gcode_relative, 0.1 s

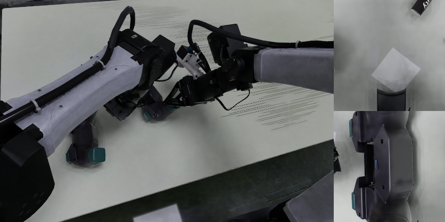R 349 -176 61, 21 61 -77, 28 -79 -55, 37. L 367 -38 36, 25 20 -95, 65 -76 1, 21. Camera 56 -9 562, 46 -24 -86, -25 -96 14

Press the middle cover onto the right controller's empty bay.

T1 G91 G1 X0.0 Y0.0 Z0.0 A0.0 B0.0 C0.0 S30.7
T2 G91 G1 X-0.4 Y0.5 Z3.9 A0.0 B0.0 C0.0 S15.3
